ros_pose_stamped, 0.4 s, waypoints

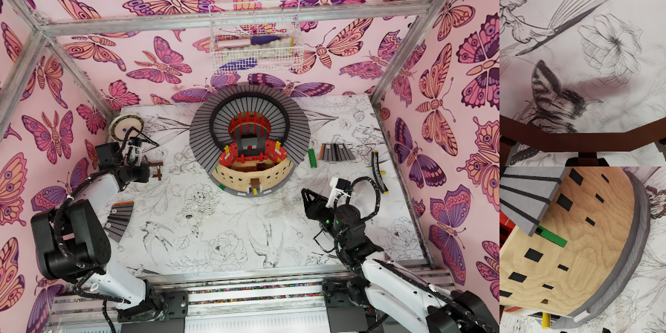R 287 -180 122, 86 38 -35, 3 -71 -70, 19. L 446 375 53, 56 -6 -83, -17 -98 -4, 10. Camera 25 7 869, 44 -2 -90, -6 -100 -1
right_pose: {position: {x: 0.2872, y: -0.1804, z: 0.1216}, orientation: {x: -0.801, y: 0.176, z: -0.462, w: 0.337}}
right_gripper: {position: 0.0193}
left_pose: {position: {x: 0.4456, y: 0.3750, z: 0.0525}, orientation: {x: 0.952, y: -0.087, z: 0.294, w: 0.006}}
left_gripper: {position: 0.0098}

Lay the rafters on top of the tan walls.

right_pose: {position: {x: 0.2872, y: -0.1803, z: 0.1217}, orientation: {x: -0.801, y: 0.178, z: -0.464, w: 0.335}}
right_gripper: {position: 0.0202}
left_pose: {position: {x: 0.4477, y: 0.3746, z: 0.0628}, orientation: {x: 0.948, y: -0.089, z: 0.307, w: -0.001}}
left_gripper: {position: 0.0000}
